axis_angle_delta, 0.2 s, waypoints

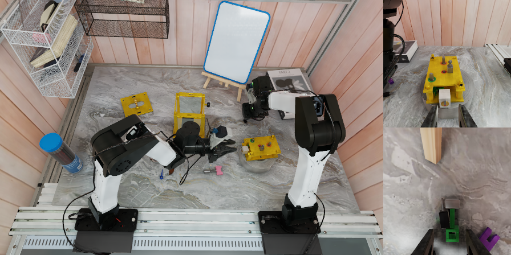R 454 -226 14, 40 8 -91, 18 -98 -1, 34. L 235 -120 119, 11 -98 -16, -99 -11 -1, 23. Camera -151 41 839, 54 -2 -84, 1 -100 2

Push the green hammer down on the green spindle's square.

right position: 0.0 0.0 0.0; rotation: -0.61 -0.09 -0.79 0.2; gripper: 3.4
left rotation: -0.65 -0.75 -0.12 0.1; gripper: 2.4
